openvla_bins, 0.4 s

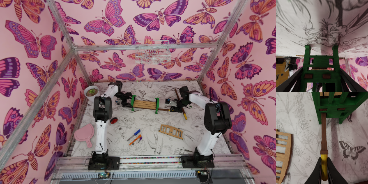R 273 149 945, -45 53 72, 15 -75 64, 14. L -48 94 991, 72 51 47, 14 -77 63, 80. Camera 887, -2 -64 -77

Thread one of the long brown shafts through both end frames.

128 128 128 128 126 127 0 132 129 127 128 128 128 108
